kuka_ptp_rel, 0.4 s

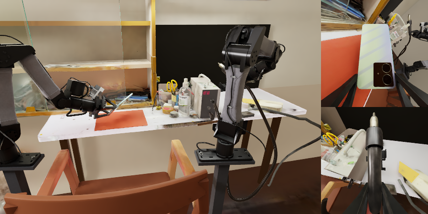R joints -47 87 72 -47 -48 -55, 334 -563 205, 76 30 -58, 36 -93 -1, 27. L joints -41 98 33 43 22 -38, 280 76 81, 39 -84 -38, -51 -54 67, 78. Camera -628 -134 475, 92 -3 -39, -4 -100 0

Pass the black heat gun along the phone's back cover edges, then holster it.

R: PTP_REL {A1 1.47, A2 4.88, A3 -6.26, A4 14.83, A5 0.49, A6 3.51}
R: GRIP(0.0)
L: PTP_REL {A1 -2.48, A2 1.07, A3 -2.33, A4 8.07, A5 -4.16, A6 -12.51}
L: GRIP(37.5)
